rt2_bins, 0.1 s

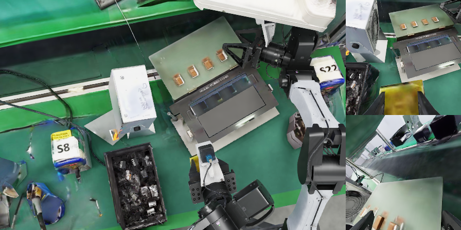R 557 -185 162, 58 79 -21, 55 -57 -61, 93. L 245 -29 245, 74 6 -67, 7 -100 -1, 44. Camera 186 55 1177, 19 -4 -98, -19 -98 0

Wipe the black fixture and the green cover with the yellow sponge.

0 127 129 128 130 128 130 2 128 128 128 128 128 128 147
